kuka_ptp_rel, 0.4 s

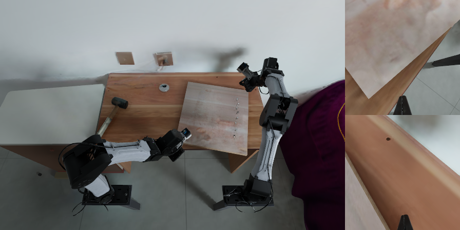R joints -14 147 128 -45 -31 -53, 591 -370 43, 49 41 -77, 70 -71 6, 0. L joints -59 95 45 -5 -3 -6, 210 -12 30, 35 -45 -82, -79 -62 0, 0. Camera -106 3 905, 49 2 -87, 1 -100 -2

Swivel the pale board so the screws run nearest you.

R: PTP_REL {A1 -0.01, A2 -0.02, A3 -0.04, A4 0.11, A5 0.01, A6 0.00}
L: PTP_REL {A1 -0.05, A2 0.05, A3 -0.22, A4 0.45, A5 -0.16, A6 -0.06}
L: GRIP(0.1)
